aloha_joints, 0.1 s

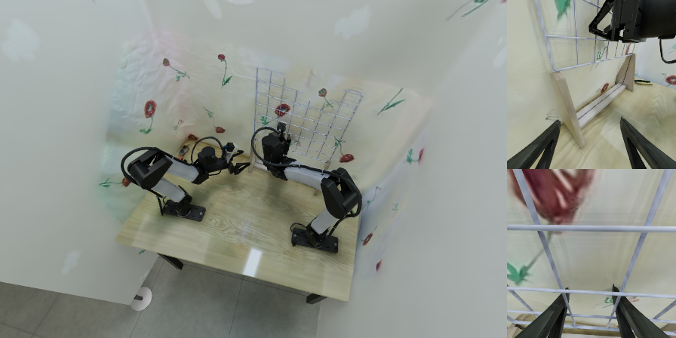R joints 54 85 53 18 60 14, 348 -81 272, 99 -12 -12, -12 -99 -4, 55. L joints -31 74 13 53 23 2, 263 75 161, 58 -80 -12, -81 -59 3, 78. Camera -369 -120 989, 57 13 -81, 23 -97 0
[-0.550, 1.288, 0.224, 0.928, 0.402, 0.027, 0.85, 0.937, 1.477, 0.925, 0.317, 1.053, 0.236, 0.60]

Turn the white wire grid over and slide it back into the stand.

[-0.550, 1.288, 0.224, 0.928, 0.402, 0.027, 0.85, 0.937, 1.493, 0.901, 0.325, 1.046, 0.228, 0.16]
